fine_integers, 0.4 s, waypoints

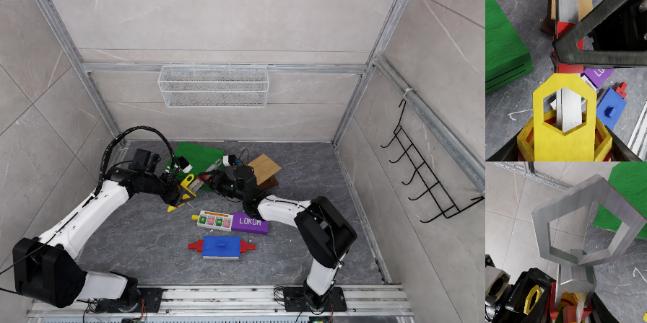R 350 74 215, 46 88 -13, 22 -26 -94, 31. L 298 134 199, 27 -62 -74, -75 -61 24, 67. Camera -138 -54 877, 65 -1 -76, -1 -100 1
34960,7402,21530,-17353,1405,-6030,3097,29832,13412,19878,23374,-9875,7163,6733

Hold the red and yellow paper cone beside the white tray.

36144,6511,23417,-17088,1316,-6405,2889,29839,13412,19890,23374,-9876,7167,6038
